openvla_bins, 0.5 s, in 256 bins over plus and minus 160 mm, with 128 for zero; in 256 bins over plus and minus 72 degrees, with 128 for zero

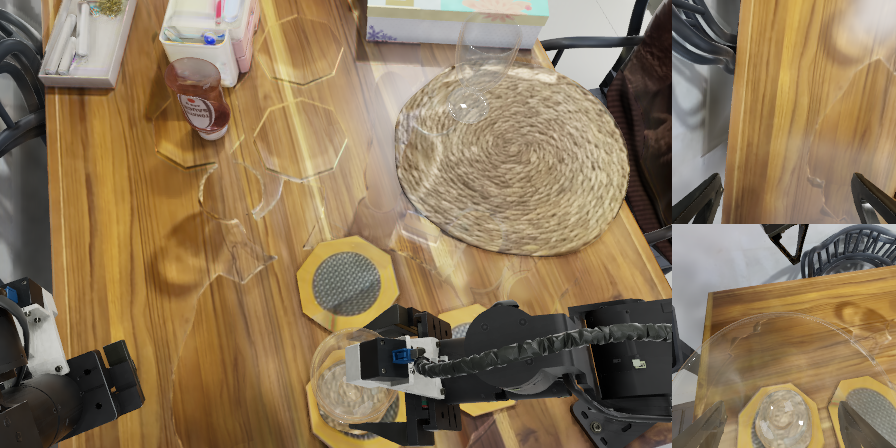R 25 155 525, -85 22 47, -2 -92 40, 82. L -260 167 543, -13 10 99, 93 -34 16, 93. Camera 714, 0 -40 -92

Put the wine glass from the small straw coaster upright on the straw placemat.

175 77 151 128 138 153 208 128 128 128 128 128 128 254
